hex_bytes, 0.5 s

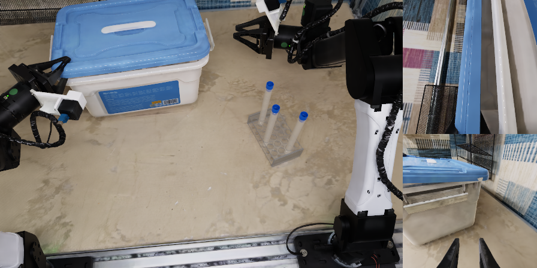R 94 587 642, -96 10 26, 26 1 96, 25. L -278 515 469, 58 2 81, 5 100 -6, 14. Camera 714, 0 86 51, 100 0 0

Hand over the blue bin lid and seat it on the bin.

800800800800800800B927F47FD7E28197F7813B38
